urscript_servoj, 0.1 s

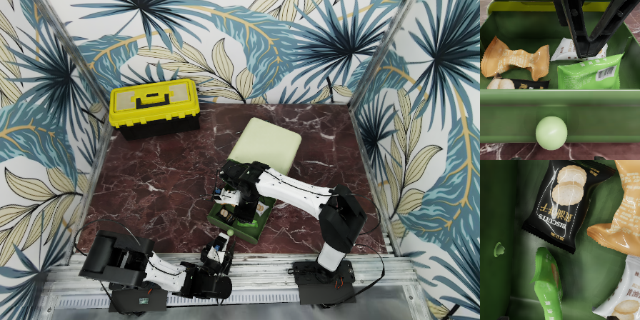R joints 51 100 76 -65 -7 -21, 186 -43 96, -10 10 -99, 95 -30 -12, 56. L joints -100 94 21 24 -64 -47, 99 20 50, 82 -44 -36, -47 -88 1, 44. Camera -111 -10 962, 50 -2 -86, -3 -100 1
servoj([0.8947, 1.7384, 1.3273, -1.1333, -0.1190, -0.3633]) # right
rq_move(93) # right
servoj([-1.7488, 1.6440, 0.3609, 0.4185, -1.1195, -0.8136]) # left
rq_move(130) # left

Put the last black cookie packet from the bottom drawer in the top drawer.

servoj([0.9293, 1.9637, 1.6172, -1.3399, -0.1002, -0.1584]) # right
rq_move(92) # right
servoj([-1.7500, 1.6343, 0.3497, 0.4120, -1.1347, -0.8104]) # left
rq_move(131) # left
